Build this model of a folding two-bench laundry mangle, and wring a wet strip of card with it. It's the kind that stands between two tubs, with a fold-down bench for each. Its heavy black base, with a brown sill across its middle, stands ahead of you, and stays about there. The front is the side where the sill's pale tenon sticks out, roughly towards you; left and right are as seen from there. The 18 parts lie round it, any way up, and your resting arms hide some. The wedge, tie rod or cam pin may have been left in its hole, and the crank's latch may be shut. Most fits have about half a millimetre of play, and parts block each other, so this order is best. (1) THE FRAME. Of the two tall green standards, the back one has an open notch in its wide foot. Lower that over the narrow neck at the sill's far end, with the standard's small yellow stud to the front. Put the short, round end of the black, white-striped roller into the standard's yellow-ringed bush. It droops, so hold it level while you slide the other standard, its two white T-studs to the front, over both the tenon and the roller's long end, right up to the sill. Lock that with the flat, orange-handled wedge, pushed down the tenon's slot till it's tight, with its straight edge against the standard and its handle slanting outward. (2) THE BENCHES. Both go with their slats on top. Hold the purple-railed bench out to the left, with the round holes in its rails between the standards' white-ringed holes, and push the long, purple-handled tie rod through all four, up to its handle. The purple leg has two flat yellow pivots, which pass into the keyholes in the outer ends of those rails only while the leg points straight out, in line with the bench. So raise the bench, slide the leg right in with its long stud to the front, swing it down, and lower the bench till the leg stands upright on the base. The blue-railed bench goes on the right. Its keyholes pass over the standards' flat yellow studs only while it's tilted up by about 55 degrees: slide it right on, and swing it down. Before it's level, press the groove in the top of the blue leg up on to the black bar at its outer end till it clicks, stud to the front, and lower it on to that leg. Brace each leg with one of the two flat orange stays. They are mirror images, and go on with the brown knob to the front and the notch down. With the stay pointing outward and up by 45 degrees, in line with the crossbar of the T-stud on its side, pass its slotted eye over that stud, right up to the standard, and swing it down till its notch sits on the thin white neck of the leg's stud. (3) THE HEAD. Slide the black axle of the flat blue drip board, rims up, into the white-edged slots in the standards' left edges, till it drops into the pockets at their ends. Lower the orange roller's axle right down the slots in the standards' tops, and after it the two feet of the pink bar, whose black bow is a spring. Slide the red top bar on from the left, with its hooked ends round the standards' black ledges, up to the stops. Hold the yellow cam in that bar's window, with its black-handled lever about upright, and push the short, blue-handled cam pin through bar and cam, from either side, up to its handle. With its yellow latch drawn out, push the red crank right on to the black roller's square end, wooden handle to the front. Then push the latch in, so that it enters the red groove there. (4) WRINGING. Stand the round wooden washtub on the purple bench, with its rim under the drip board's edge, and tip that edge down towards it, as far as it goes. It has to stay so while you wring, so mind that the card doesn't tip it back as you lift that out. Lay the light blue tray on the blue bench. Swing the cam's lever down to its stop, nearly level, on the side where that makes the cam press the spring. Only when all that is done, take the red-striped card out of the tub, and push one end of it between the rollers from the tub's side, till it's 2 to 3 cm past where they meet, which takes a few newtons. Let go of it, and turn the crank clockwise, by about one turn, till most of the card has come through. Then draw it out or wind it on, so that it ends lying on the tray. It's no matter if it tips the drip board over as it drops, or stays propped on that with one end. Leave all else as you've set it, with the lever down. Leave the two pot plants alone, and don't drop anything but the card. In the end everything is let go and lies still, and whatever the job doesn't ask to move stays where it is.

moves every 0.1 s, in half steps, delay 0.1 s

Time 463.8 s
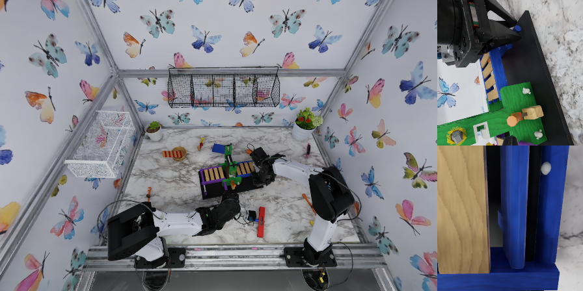C551 R552716361496598518598500518026 L522694337547548574483587454000

hold
hold
hold
R506500500
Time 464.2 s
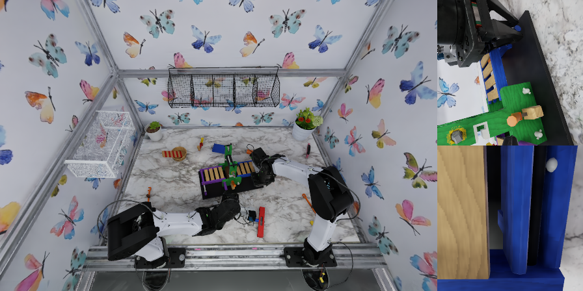C551 R552717361497598517598500519026 L522694337547548574483587454000

R510498502
R514498503
R514498503
R514498503
R512494503
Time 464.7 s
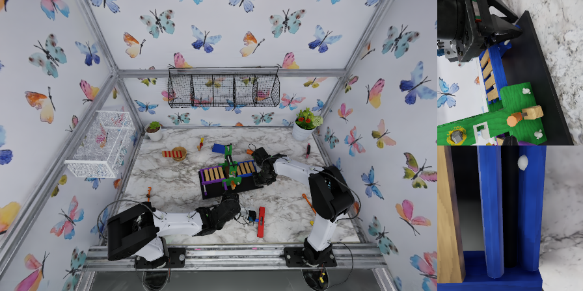C551 R555717362497599517598499519026 L522694337547548574483587454000

R508494502
R504494500
R500492500
R498492500
